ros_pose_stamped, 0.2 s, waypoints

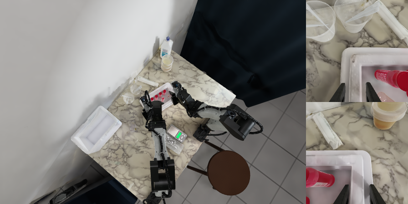R 300 -274 36, 75 -22 -62, -32 -95 -5, 28. L 360 -97 54, 60 -25 -76, -31 -95 6, 29. Camera 214 39 1088, 13 -17 -98, -78 -62 0
right_pose: {position: {x: 0.3003, y: -0.2740, z: 0.0356}, orientation: {x: 0.887, y: -0.156, z: 0.431, w: 0.049}}
right_gripper: {position: 0.0282}
left_pose: {position: {x: 0.3597, y: -0.0970, z: 0.0543}, orientation: {x: 0.927, y: -0.139, z: 0.337, w: 0.082}}
left_gripper: {position: 0.0287}

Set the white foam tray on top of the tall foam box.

right_pose: {position: {x: 0.3028, y: -0.2740, z: 0.0379}, orientation: {x: 0.884, y: -0.156, z: 0.438, w: 0.046}}
left_pose: {position: {x: 0.3578, y: -0.0969, z: 0.0401}, orientation: {x: 0.931, y: -0.146, z: 0.327, w: 0.077}}
left_gripper: {position: 0.0282}
